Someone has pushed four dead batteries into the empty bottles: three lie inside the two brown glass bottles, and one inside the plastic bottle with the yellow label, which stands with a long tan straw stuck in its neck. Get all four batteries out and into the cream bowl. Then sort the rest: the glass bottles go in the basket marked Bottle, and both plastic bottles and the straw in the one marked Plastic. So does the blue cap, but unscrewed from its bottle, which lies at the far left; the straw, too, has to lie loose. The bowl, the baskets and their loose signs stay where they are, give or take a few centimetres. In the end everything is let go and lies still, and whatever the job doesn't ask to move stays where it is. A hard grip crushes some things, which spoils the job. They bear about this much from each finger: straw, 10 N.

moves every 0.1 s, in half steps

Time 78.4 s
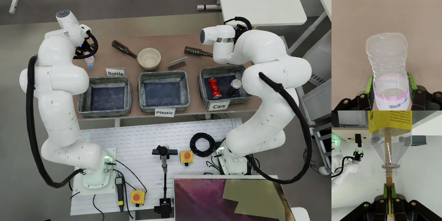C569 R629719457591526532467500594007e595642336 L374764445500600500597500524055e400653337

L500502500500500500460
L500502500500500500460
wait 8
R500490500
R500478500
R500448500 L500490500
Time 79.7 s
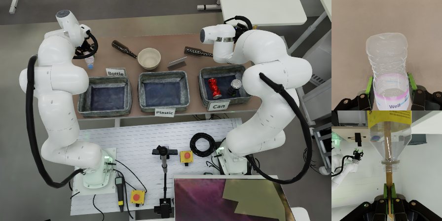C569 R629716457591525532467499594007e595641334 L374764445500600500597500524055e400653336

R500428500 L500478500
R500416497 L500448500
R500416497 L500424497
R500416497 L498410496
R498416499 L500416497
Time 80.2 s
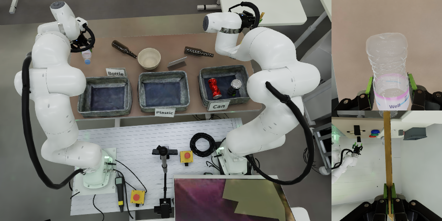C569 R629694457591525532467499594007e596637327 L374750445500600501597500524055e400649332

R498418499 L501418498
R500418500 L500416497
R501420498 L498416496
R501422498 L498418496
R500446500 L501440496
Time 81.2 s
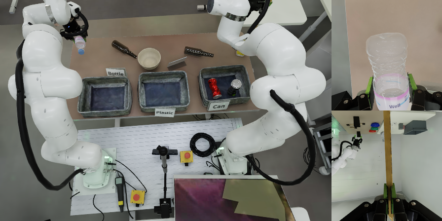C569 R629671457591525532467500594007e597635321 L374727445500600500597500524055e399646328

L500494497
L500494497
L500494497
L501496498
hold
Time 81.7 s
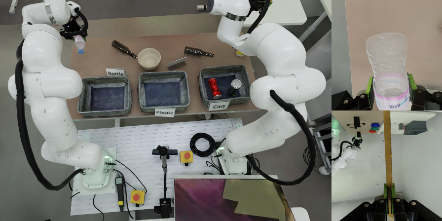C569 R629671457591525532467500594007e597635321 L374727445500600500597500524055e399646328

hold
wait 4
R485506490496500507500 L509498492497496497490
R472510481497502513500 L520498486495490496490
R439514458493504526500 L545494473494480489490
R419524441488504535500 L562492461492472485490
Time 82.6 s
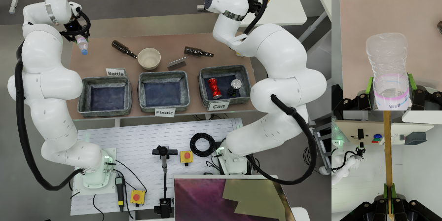C569 R620674451587539530468499595007e596634318 L381726441505600496594496535055e399645326

R403526432486504541500 L570492452489468482490
R407526430487506542500 L570492452487466484490
R409530434487508542500 L572494454487466484490
R406528434486506541500 L572492454490466484490
R404528433486506541500 L572492454490466484490
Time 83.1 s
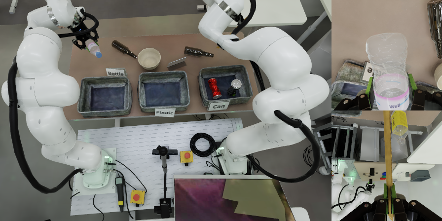C569 R594681434566572519473499596007e596633310 L399723429522597490577489563055e400640318

R406530432489506541500 L570492452489466482490
R410536436489506538500 L572494457489468482490
R410542436490506536500 L572492457489468482490
R412550437492506533500 L571492455490466484490
R413552438494506532500 L572492454490466484490
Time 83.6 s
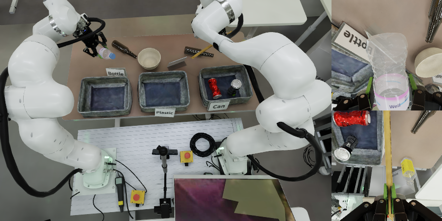C569 R570691417538592509478499598007e597632304 L418721417540591489552488585055e399635307

R416558438494506529500 L572494454490466484490
R416562441495506527500 L572492457490466484490
R418566442496506526500 L571494455490466484490
R418566439496506526500 L571494455490466484490
R419566441496506526500 L571494455490464484490
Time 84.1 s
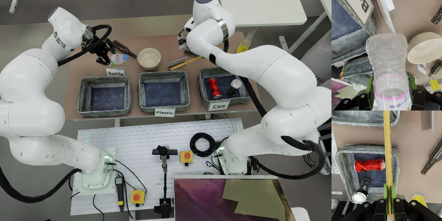C569 R547707401514599503483499599007e599632297 L436719405556583495521492597055e397632293

R421566442498506527500 L572492457489466485490
R419566441498506527500 L571492455489468485490
R419564441496506526500 L568492458490468484490
R416564441496506526500 L547496470495474488490
R417566444495506527500 L531498479498484493490
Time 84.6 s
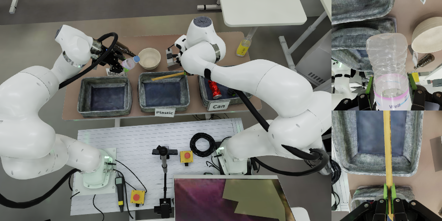C569 R525723386489599499488500599007e600632292 L452717395566575504494500600055e394631279

R427570447497504524500 L512498495498492499490
R436576452497504521500 L506500500
R452590467498504514500
R466600478498502511500
R485606493
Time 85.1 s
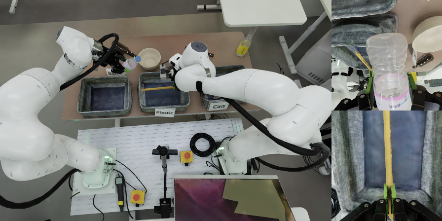C569 R512745377475597498491500600007e598632296 L453716395567574505492500600055e394631278

R493606496
R498588499
R497568500
R498538499
R498522499
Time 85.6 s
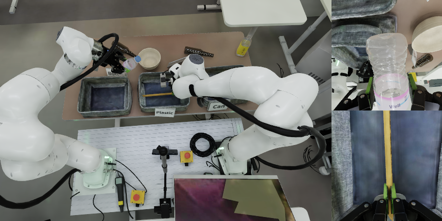C569 R512763377474597498491500600007e591633306 L453717395567574505492500600055e394631278

R498510499
R498504499
R500502497500500500510
R500502497500500500510
R500502497498500499508
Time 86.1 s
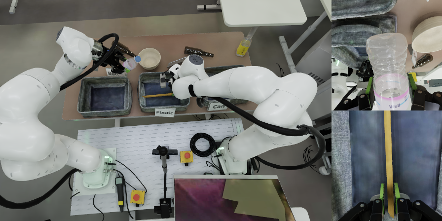C569 R512764377474597498491500600018e591633307 L453717395567574505492500600055e394631278

hold
hold
hold
hold
hold
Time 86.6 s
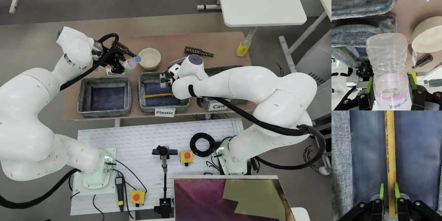C569 R512764377474597497491500600018e591633306 L453717395567574505492500600055e394631278

hold
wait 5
R500484500
R500466500
R502426501499502502500
R503400500496504502500
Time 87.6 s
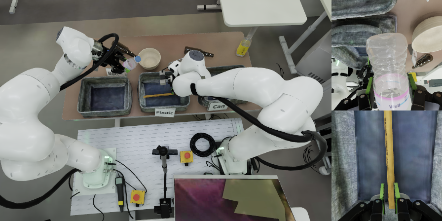C569 R511754377474596497492501600018e594632302 L453717395567574505492500600055e394631278

R499384504488514505530
R495384506478522507530
R487390515466534515527
R481390518459544517518
R473394525456554517509
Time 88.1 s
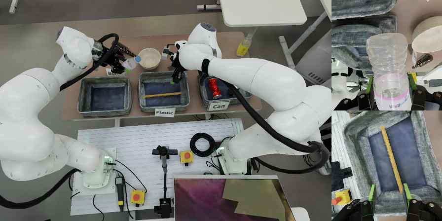C569 R509724381460590482522528593048e599632297 L453717395567574505492500600055e394631278

R463400524454558513500
R454408529454564513500
R450414531454570510500
R444414534454572510500
R443416532454572510500
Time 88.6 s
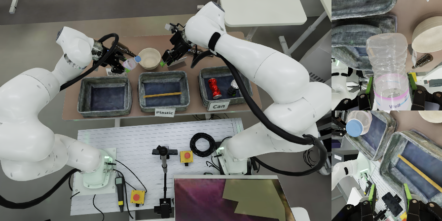C569 R497700389438576479564564543048e598632301 L453717395567574505492500600055e394631278

R443418535455574509500
R443422535454574508500
R438446526449574504500
R438470520445572503500
R434514509442566497500
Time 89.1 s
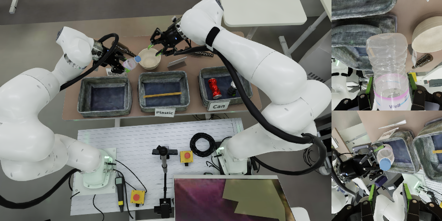C569 R482687396426567492565566462048e596632302 L453717395567574505492500600055e394631278

R434532503437564496500
R450536499453546496500
R466522500472528499500
R487504500487512500500
R496500502
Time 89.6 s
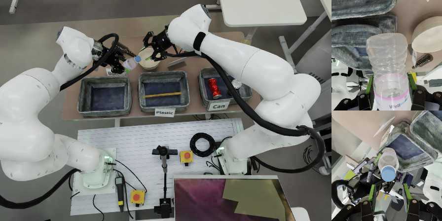C569 R473694396426567493550547427048e592633307 L453717395567574505492500600055e394631278

hold
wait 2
R494504500
R490510499
R474526499
R465534501
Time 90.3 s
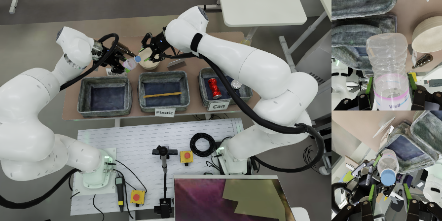C569 R470697396427568493550547427048e591633308 L453717395567574505492500600055e394631278

R462534501
R469526502
R482512500
R490506499
R496500499500500503460
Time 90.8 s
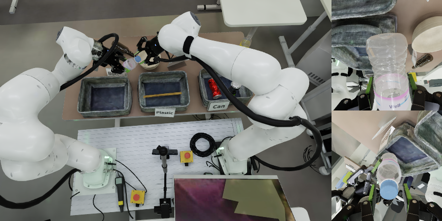C569 R464702396426567494550547427046e588634312 L453717395567574505492500600055e394631278

R497500500500500503460
R498500499502500501460
R500500500500500500465
R498500499500500500469
R500500497500500500469
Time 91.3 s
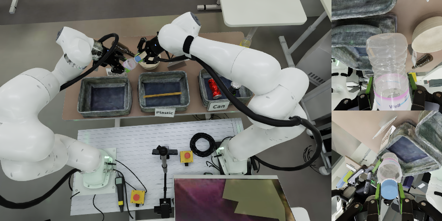C569 R464702396426567494549548427031e587634312 L453717395566575505492500600055e394631278

R501500498500500500469
R501500498
R500500500
R500500500
hold
R500500500510490501490
R500500500520482501490
R500500500541462504490
R500500500561446506490
R500500500569438506490
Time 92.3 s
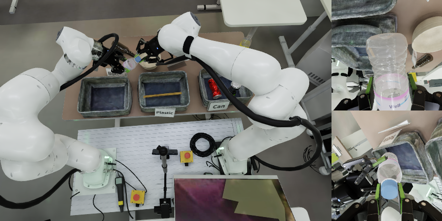C569 R464702396426567494565569468031e588634312 L453717395566575505492500600055e394631278

R500500500569438506490
R500500500569436506490
R500500500569436506490
R502498501569436506490
R502498501569436506490
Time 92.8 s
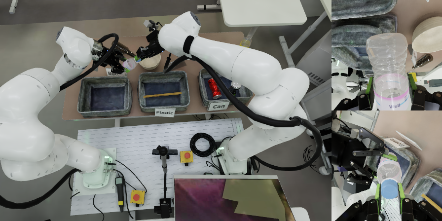C569 R464702396426567494554564554031e588634312 L453717395566575505492500600055e394631278

R503498500570436505490
R501500498571436506490
R500500497570436508490
R498502499569436506490
R500500500569436506490
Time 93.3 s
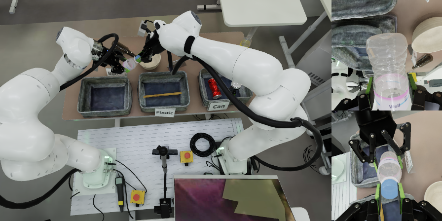C569 R465701396426567494502510599031e588634311 L453717395566575505492500600055e394631278

R500500500569436506490
R506494500553450506490
R511490499537466503490
R528476501517484502490
R541462501 L494504500
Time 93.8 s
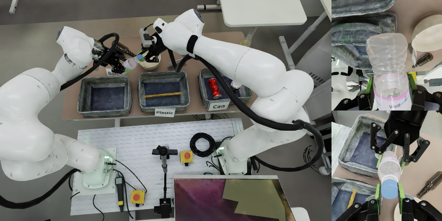C569 R469698397426567494470475592031e590633310 L453716395567574505492500600055e394631278

R538464501 L494504500
R527478502 L496504499
R509498502
R505500504
hold
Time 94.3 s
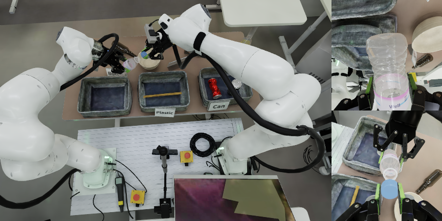C569 R473694397426567494470475592031e593633306 L453717395567574505492500600055e394631277

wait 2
R515508497502502494490 L497500495499500504490
R529516491503506487490 L496502489499500510490
R561538476504514474490 L493504475499500520490
R581552467506520466490 L490508465498498527490
R597560465507522461490 L487508460495498533490
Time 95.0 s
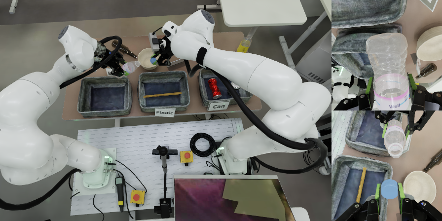C569 R487702392440580503475478594031e596632297 L451718389554584504492500600055e394631273

R597560465507522461490 L489508461497498534490
R598560466506522460490 L487508463497498534490
R598562466507522458490 L487510460498498533490
R589562471507520461490 L484508460497498531490
R579568476506520466490 L487508463497498531490
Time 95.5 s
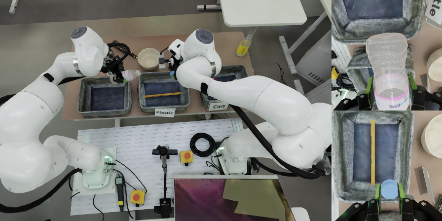C569 R511719383474595516486480597031e600633282 L448720379527596502491500600055e396632265

R559578487504516474490 L491506474497498524490
R545584494506512478490 L496502483498500517490
R523594507505508488490 L495500493499500507490
R507604514504504493490
R493606523
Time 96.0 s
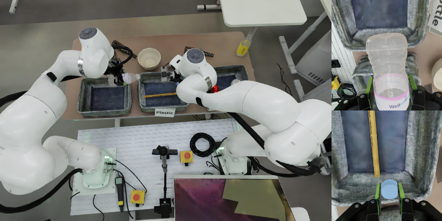C569 R520743383489597519491479597031e596633285 L446721376517599501491500600055e397633263

R489604525
R487580521
R490562515
R492534509
R495522506
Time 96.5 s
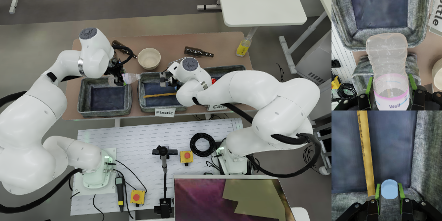C569 R518760387489597520491479597031e590633301 L447721376517599501491500600055e397633263

R497506503500500500514
R499502502500500500509
R497500500500500500509
hold
hold
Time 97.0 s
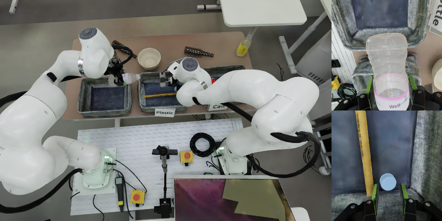C569 R518760387489597520491479597039e590633302 L447721376517599501491500600055e397633263

hold
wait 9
R500484497
R502470494
R507432485
R512408476
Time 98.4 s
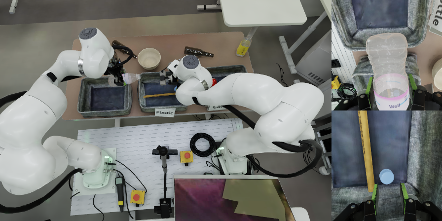C569 R518751386490597520491479597039e592632296 L447721376517599501491500600055e397633263

R519400484
R522412496
R529434525497500500534 L518502497
R531444537497500500534 L535504496496500502490
R541466559499498502531 L575510493492500506490
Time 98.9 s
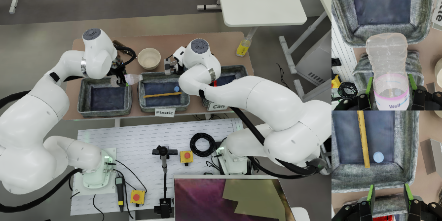C569 R525732391490597520492479597056e597633285 L451721375516599500491502600055e398632265

R546478575500498500522 L603512494489500509490
R552494590499500502513 L620512493490502512490
R547498596497502503500 L616510492490502512490
R549504596495504506500 L612510493488500511490
R549506596495506509500 L613514492488500511490
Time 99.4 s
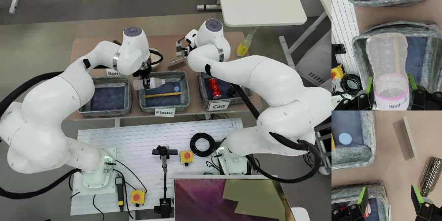C569 R539731414488598518495481598074e596632300 L481725371507599489491511599055e407632283

R548508594491512513500 L597528492491500511490
R548510594488514516500 L583540493492500509490
R545516595487516518500 L556566490495500506490
R545520595487520521500 L540582490
R542520589486518522500 L519600487
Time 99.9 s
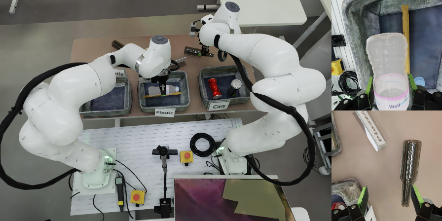C569 R553736439476596512514492599074e597635321 L498741368502599483491517598055e415635299

R542516586486518522500 L509604487
R527510563490512515500 L502586491
R514506542494508510500 L502568494
R498498511498504506500 L503538497
R500496503 L501524498
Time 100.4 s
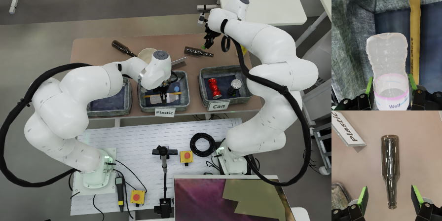C569 R559739451467594508524500597074e598640333 L498758365502599484491516598055e418637304

R500498497 L502510501502500501514
R497498497 L502504501502500501510
R497498497 L502502501502500501510
R497498497 L502502501500500500505
hold
